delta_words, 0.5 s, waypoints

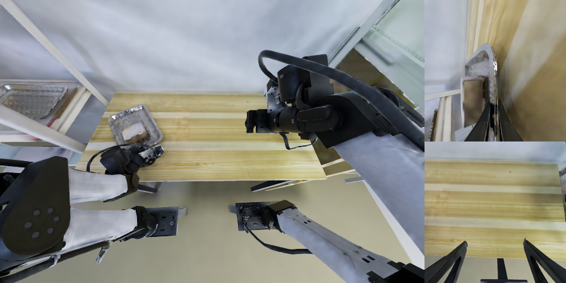R 175 324 245, -3 83 56, 100 0 5, 91. L -313 539 247, -7 53 85, 30 82 -48, 10. Camera 567, 3 88 47, 100 -3 0

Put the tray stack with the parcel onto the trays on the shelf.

R right 0 open 1 L right 1 up 71 near 3 tipaway 2 tipleft 1 close 10
